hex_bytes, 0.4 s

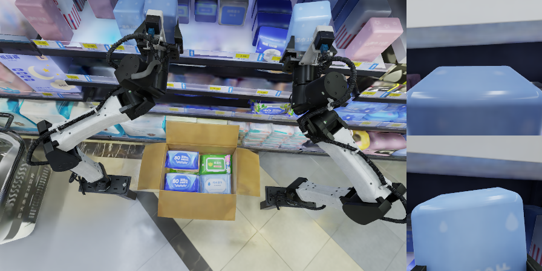R 277 414 459, 12 -25 96, 99 -6 -14, 72. L -101 412 503, 8 -28 96, 100 5 -6, 73. Camera 966, 1 92 39, 100 -2 0

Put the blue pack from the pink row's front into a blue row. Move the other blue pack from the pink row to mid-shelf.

7D9A488058017FF80F56F79E9F495D8007FD7F559C
